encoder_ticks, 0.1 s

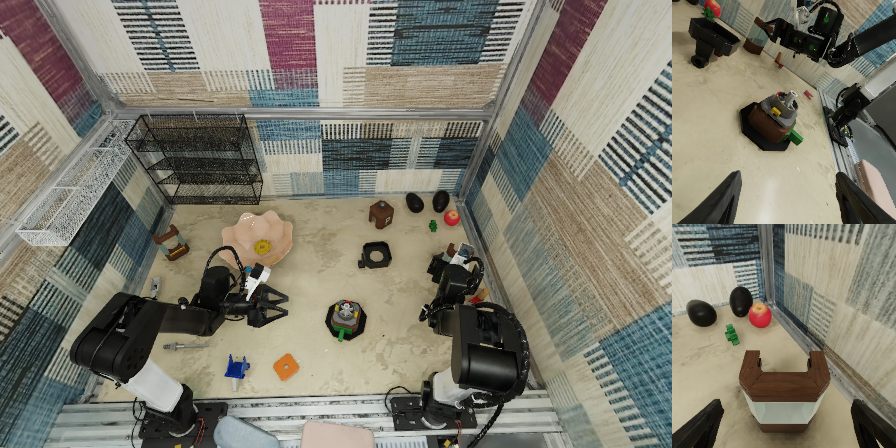R joints -12 85 20 50 16 5, 363 -435 110, 84 -48 -27, -49 -87 0, 92. L joints -17 94 26 40 71 -6, 244 69 106, 1 -99 -15, -83 -10 55, 67. Camera -132 -73 893, 64 -1 -77, -3 -100 -1
1906,3014,2275,2613,2230,2104,92,1859,3122,2343,2505,2857,1977,67

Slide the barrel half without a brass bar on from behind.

1901,3015,2272,2626,2215,2096,93,1859,3122,2343,2505,2857,1977,67
